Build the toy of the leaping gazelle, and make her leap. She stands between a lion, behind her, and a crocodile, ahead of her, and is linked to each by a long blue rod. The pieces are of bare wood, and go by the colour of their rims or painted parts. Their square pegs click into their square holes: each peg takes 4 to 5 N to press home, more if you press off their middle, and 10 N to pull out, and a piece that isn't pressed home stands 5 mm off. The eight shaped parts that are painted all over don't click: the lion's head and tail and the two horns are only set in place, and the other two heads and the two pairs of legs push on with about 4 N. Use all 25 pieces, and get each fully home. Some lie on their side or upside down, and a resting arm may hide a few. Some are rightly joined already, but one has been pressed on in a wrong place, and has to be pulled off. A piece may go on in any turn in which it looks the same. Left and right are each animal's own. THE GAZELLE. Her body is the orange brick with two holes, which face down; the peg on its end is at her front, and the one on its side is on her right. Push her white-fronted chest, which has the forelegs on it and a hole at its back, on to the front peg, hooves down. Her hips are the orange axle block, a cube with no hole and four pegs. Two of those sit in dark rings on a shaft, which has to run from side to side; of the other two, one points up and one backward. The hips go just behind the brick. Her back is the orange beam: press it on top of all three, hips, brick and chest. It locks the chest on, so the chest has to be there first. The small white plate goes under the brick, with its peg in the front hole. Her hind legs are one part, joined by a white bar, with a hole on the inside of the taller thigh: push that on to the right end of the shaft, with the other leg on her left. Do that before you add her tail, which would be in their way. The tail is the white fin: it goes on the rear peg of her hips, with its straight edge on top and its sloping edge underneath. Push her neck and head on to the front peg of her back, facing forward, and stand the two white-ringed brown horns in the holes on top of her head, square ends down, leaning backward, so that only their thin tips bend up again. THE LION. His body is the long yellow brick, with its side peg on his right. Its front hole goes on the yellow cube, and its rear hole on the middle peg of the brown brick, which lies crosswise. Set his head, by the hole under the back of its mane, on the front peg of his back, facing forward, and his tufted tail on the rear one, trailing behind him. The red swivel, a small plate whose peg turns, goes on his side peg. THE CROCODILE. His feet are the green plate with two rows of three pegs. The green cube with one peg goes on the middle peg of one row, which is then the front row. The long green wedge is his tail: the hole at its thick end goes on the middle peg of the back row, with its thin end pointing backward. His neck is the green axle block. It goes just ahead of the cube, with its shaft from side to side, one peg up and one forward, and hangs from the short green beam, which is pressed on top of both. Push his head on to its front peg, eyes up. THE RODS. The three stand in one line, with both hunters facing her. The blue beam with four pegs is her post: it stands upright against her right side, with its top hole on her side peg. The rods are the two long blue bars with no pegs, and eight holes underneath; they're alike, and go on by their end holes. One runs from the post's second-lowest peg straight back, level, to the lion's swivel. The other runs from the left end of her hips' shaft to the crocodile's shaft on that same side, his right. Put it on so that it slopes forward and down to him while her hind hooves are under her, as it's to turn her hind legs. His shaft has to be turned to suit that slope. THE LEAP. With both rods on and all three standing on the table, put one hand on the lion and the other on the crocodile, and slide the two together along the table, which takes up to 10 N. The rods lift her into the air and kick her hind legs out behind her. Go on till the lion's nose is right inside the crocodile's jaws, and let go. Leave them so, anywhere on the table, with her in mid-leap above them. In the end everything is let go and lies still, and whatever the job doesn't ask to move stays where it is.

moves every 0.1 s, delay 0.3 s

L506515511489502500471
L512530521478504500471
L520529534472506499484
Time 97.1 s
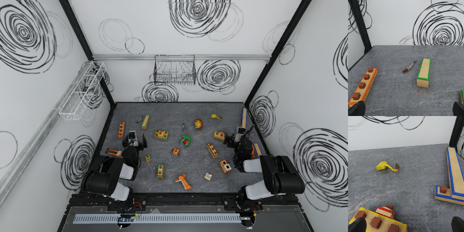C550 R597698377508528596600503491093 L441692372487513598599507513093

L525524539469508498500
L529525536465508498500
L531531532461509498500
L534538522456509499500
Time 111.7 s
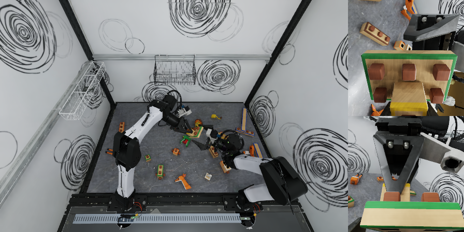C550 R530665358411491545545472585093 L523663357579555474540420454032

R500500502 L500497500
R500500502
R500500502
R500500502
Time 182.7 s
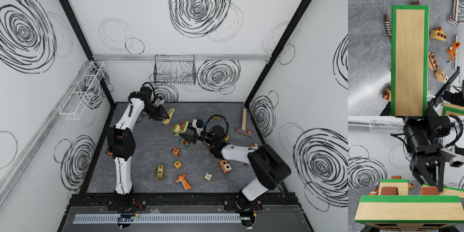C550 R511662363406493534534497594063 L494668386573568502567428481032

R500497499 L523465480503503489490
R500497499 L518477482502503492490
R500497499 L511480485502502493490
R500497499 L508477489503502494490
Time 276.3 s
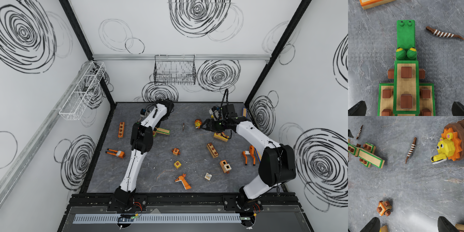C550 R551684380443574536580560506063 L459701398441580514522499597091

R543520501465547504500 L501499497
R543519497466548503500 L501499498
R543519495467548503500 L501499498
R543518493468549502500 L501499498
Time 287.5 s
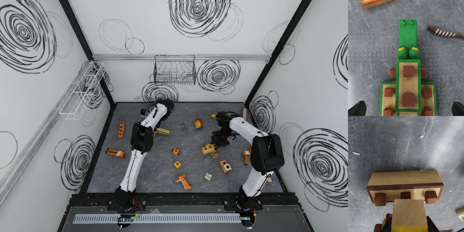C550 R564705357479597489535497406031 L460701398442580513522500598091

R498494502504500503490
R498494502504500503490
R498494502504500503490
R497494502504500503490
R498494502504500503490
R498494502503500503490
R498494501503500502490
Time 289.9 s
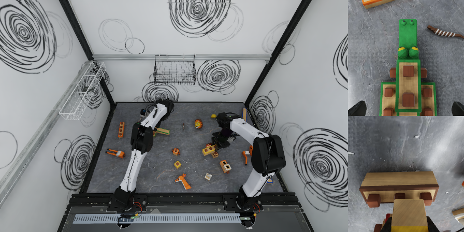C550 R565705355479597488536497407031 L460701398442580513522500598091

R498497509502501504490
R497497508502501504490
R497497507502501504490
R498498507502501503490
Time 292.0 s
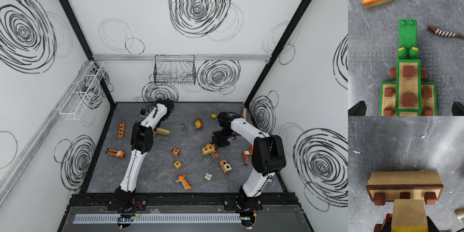C550 R565705357476597490536500407031 L460701398442580513522500598091

R499500502
R499500502
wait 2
R499501501
R498501501500499500490
R499502500
R499503500
R499503500499499499490
R499504500
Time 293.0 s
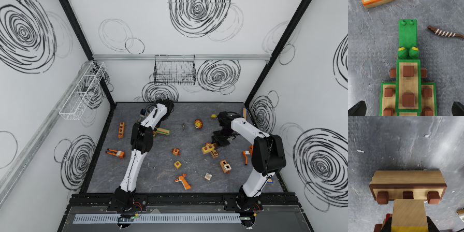C550 R564705357475596491536500407031 L460701398442580513522500598091

R499504499
R499503499
R500502499
R500503499499499499490
R500504499
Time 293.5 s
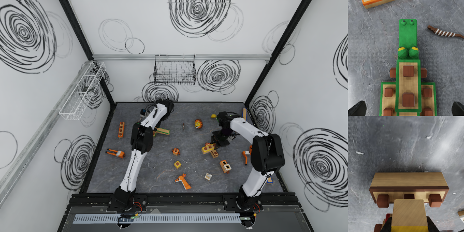C550 R564706358475596490536499407031 L460701398442580513522500598091

R499506499
R500505499
R500504499500500500490
R505505498501501498490
R509507497502502496490
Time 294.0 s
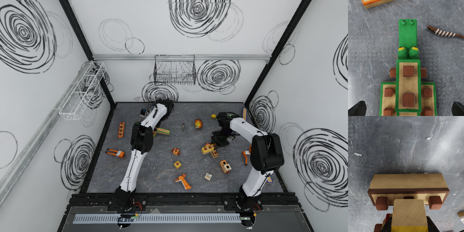C550 R564706358476596489537499407031 L460701398442580513522500598091

R506506489498501498490
R501503483495501500490
R496500491498500503490
R493499498501500504490
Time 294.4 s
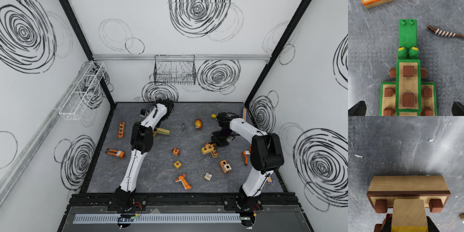C550 R564707358475596490536500407031 L460701398442580513522500598091

R492499499502500504490
R496499504504501502490
R500500508506501500490
R502500510507501499490
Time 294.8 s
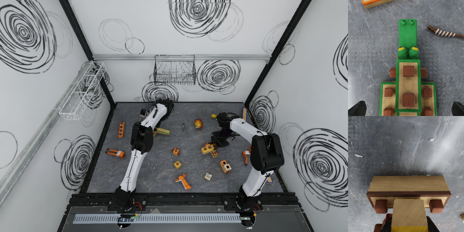C550 R564707358474596490536500407031 L460701398442580513522500598091

R502500509506501499490
R503500504504501498490
R503501500502501498490
R503501496500501498490
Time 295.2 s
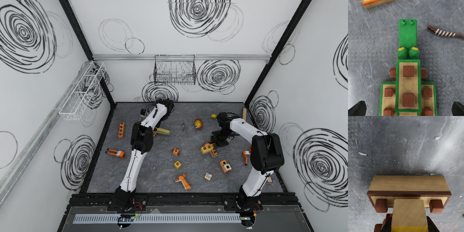C550 R563707359473596492536502407031 L460701398442580513522500598091

R504501493499501498490
R504502492498501498490
R504502493
R504502493
R504502493
R504502493
R504502493
R503501493
R503501494
R503501494
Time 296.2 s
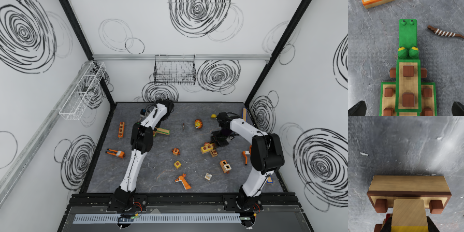C550 R563707359473596492536503407031 L460701398442580513522500598091

R503501494
R503501494
R503501494
R503501494
R503501495
R503501495
R502501496
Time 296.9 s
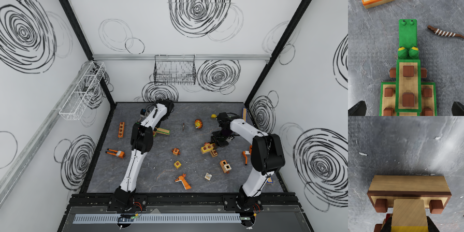C550 R563707359473596492536503407031 L460701398442580513522500598091

R502501496
R502501497
R502501497
R502501497
R502501497
R502501497
R502501497
R502501497
R502501498
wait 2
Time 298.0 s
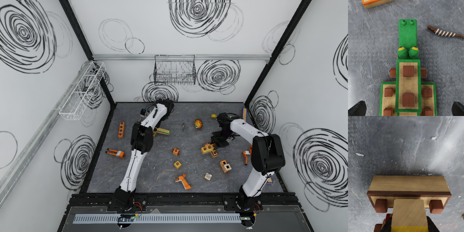C550 R564707358474596491535501406031 L460701398442580513522500598091

hold
R501506499500500498490
R501511497499500497490
R503513497499500496490
R505514497498500495490
R505514498498500495490
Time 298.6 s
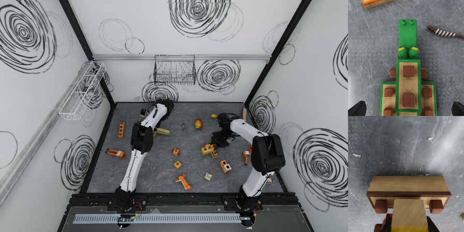C550 R564708357474596491535500406031 L460701398442580513522500598091

R507517497498500494490
R507517497498500494490
R507517497498500494490
R507517498497500494490
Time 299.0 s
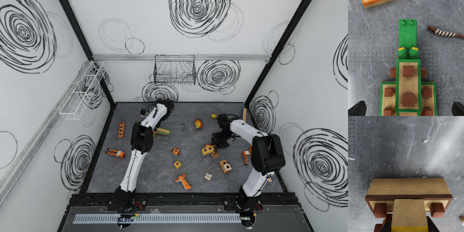C550 R564709357475596490535500406031 L460701398442580513522500598091

R507517498497500494490
R504512499498500496490
R501507501499500498490
R499504502500500499490
R497500503501500501490
R498501503
R498501503
R498501503
R498501503
R498501503
R498501503
R498501503
R498501503
R498501503
R498501503
R498501503
R498501503
R498501503
R498501503
R498500503
R498501503
R498500503
R498500503
R498501503
R498500503
R498501503
R498500503
R498500503
R498501503
R498501503
R500491499499500500490 L516491510511505496472
R502482494498500499490 L533483520521509492472
R500474505504500498490 L549467517530514489484
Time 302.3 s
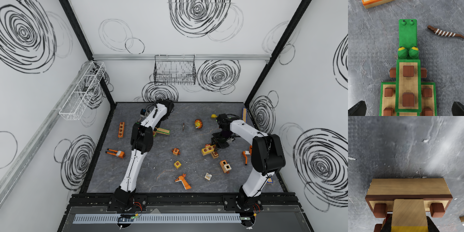C550 R564709357476597491535500406031 L460701398442580513522500598091

R498467516510499498490 L560446517538517485500
R489466538524498498490 L560435507541519483500
R483466552535498498490 L556433502542518482500
R475462560544498499490 L548439494541517482500
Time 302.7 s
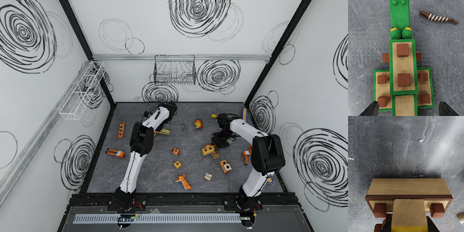C550 R565707357477597490534499406031 L468702397447581525530490595064

R470455564549499501490 L544443489540515482500
R468446561550501504490 L540441490543511483500
R465438560551503506490 L538435493546506483500
R464427556553505510490 L539427498550500481500
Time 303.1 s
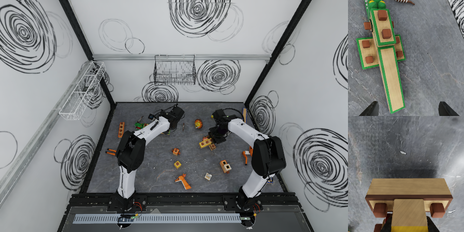C550 R558701370482596520539525411031 L484688387472573562544453576064

R462417552554506513490 L538421499552495478500
R464410543554507518490 L539420493549494475500
R465404537554508522490 L537419484546494473500
R471401524553509526490 L535421473540498472500
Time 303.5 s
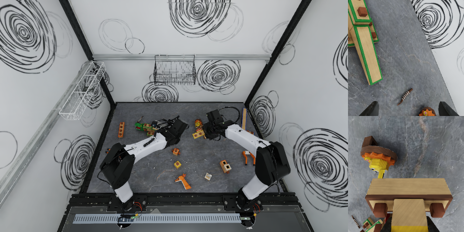C550 R548692382481581556539558429031 L497677381487548587541423549064

R474397515552510529490 L532424466536501472500
R482394502549510532490 L525438469528502476500
R488391492547510535490 L519451475521503480500
R494405484539508532490 L507465492513501485500
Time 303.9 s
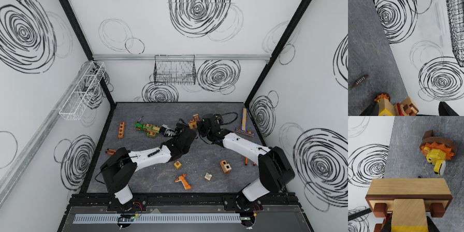C550 R538682387476555580529583452031 L510665374495521598527406522064

R498420480532505528490 L500476505508499490500
R503434486524504521490 L497482507506499493500
R506444493518503516490 L497485507505499495500
R507448498515503513490 L498485505504499495500
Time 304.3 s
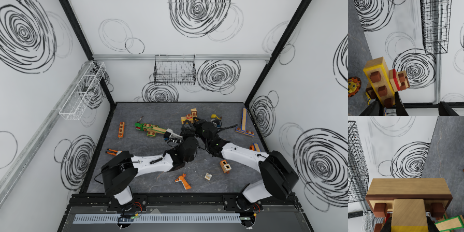C550 R531667383472519594507598482031 L517656367501505600512401505064

R506453498513502511490 L499486504504500495500
R506457497512501510490 L499486504503500496500
R505459497511500509490 L499487504503500496500
R504460496511500509490 L499487504503500496500
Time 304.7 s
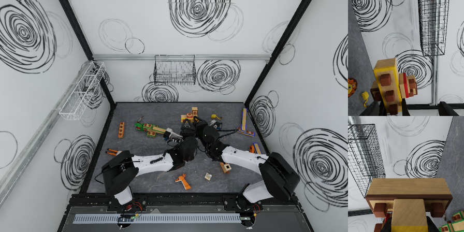C550 R531663382474512596501599488031 L517655367500504600511401504064

R504460496511500508490 L499487504503500496500
R505460496511500508490 L499487504503500496500
R505461496510500508490 L499487504503500496500
R505461496510500508490 L499487503503500496500
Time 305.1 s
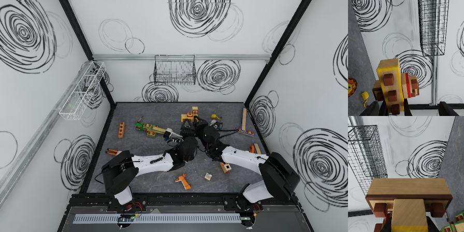C550 R531663382474510596500599489031 L517655367500504600511401504064

R505461496510500508490 L501488502503500496500
R504462497510500508490 L502491501502501497500
R504462497510500508490 L501493500
R504466497509500507490 L501495500
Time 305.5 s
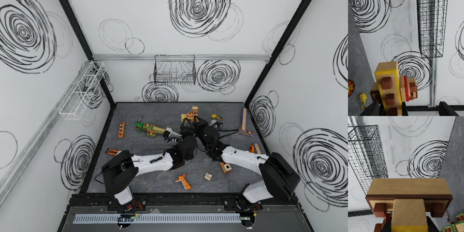C550 R531662382474510596500599490031 L516654368499503600509400503064

R503471498508500506490 L501495500
R503474498507500505490 L501495500
R503474498507500505490 L501495500
R503474498507500505490 L501495500
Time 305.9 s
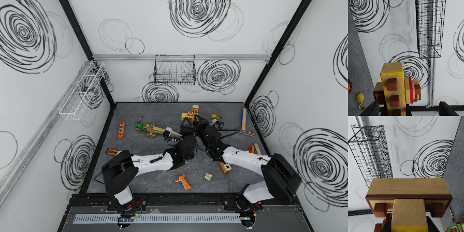C550 R532659382474507596497600492031 L516653368499502600509400502064

R503474498507500505490 L501495500
R503474498507500505490 L501495500
R502476499507500505490 L501495500
R501483499505500503490 L500496500
R500492500503500501490 L500497500
R499497501 L500498500
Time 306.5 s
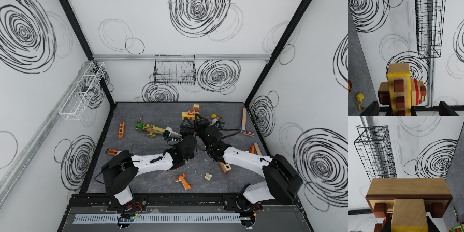C550 R532655381473502596494600496031 L516653368499502600508400502064

R500497501 L500498500
R499498501 L500498500
hold
L500498499
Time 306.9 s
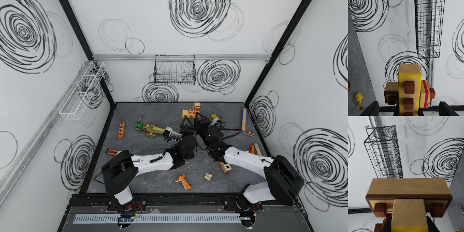C550 R532653381473500596492600498031 L516652369499502600508400502064

L500499505
L500499510
L500499516
L502502519499501501500
L505507515498502502500
L506510513498502503500
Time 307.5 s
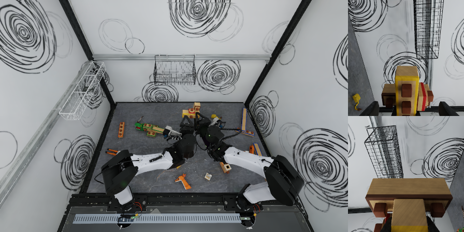C550 R532653381473500596493600498031 L515650371499501600506400501064

L506512511497502504500
L505512512497501504500
L504512511497501504500
L504512510498501504500
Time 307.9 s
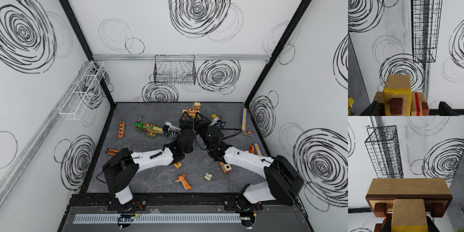C550 R532653381474500596493600499031 L516649376500500600505400500064

L504513510498501504500
L504512510498501503500
L504510509498501502500
L504508506
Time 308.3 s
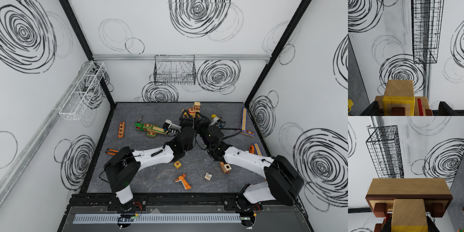C550 R532652381474499596493600499031 L516650379500501600506400501064

L504509503
L504511502498500502500
L503512502498500503500
L503512502498500503500
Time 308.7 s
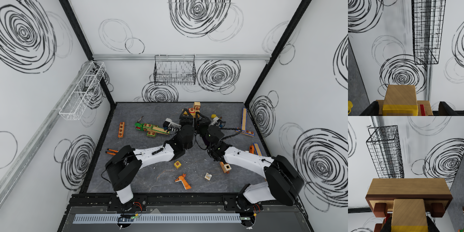C550 R532652381474499596493600499031 L516649380500500600506400500064

L503511502498500502500
L503511502498500502500
L503511502498500502500
L503510502498500502500
L503510502498500502500
L503510501498500502500
L503511501498500502500
L503511502498500502500
L503511502498500502500
L503511501498500502500
L503511501498500502500
L503511501498500502500
L503511502498500502500
L503511501498500502500
L502510501
L502508501
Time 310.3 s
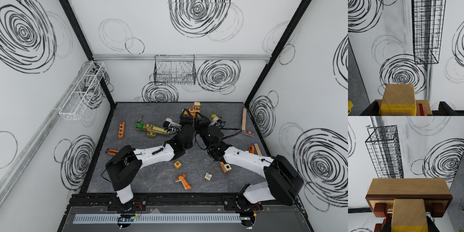C550 R532653381474499596493600499031 L516650381500500600506400500064

L502507501
L502507501
L502507501
L502507501
L502510501
L502512501
L502510501
L500505500
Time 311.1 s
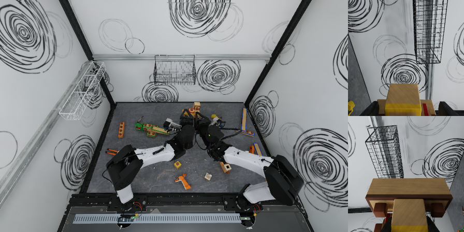C550 R532653381474499596493600499031 L516651381500501600507400501064

L499501499
L499499499
L498497499
L498496498
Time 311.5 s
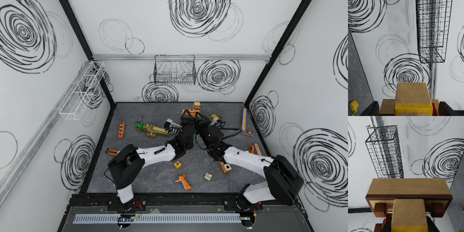C550 R532653381474499596493600499031 L517653381500502600509400502064

L498496498
L498496498500500499460
L498495498500500498460
L498495498500500498474
R501498500 L498496498500500499487
R501498500 L498496498500500499487
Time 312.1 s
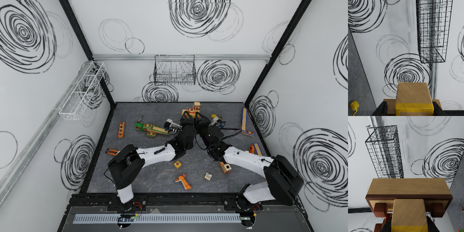C550 R532653381474500596494600498031 L517653381500502600509400502033

R500498500 L498496498500500499487
R500498499 L498496498
R500498499 L498496498
R500498499 L498496498
R500498499 L498496498
R500498500 L498496498
R501498500 L499496498
R501497500 L499497499
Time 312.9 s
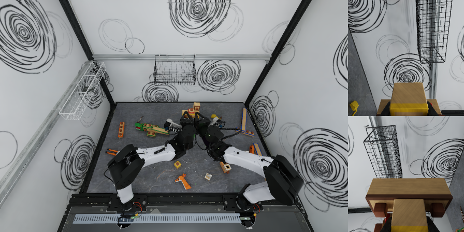C550 R532653381474500596494600498031 L517653381500502600509400502033

R500498499 L499497499
R500497500 L500497499
R501497500 L500497499
R501497500 L500497499
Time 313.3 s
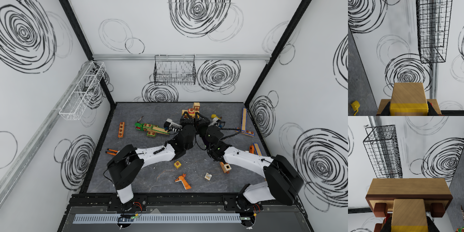C550 R532653381473500596493600498031 L517653381500503600510401503033

R501497500 L500497499
R501497500 L500497499
R501498500 L500497499
R500497499 L500497499
R500498500 L500497499
R501498500 L500497499
R501498500 L500497499
R501498500 L500498500
R501498500 L500498500
R501498500 L500498500
R501498500 L500498500
R501498500 L500498500
L500498500
L500498500
R501499500500500500514
R501499500500500500512
R501500500500500500509
R500505499
R499508499497500498500
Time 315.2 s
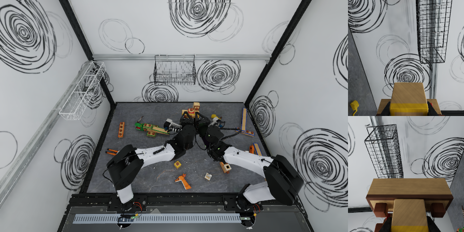C550 R532651381473498596492600500042 L516652381500503600508400503033

R499509499497500498500
R503511492496501497500 L500502500
R506512485496501496500 L501502500
R510513476495501496500 L500503500
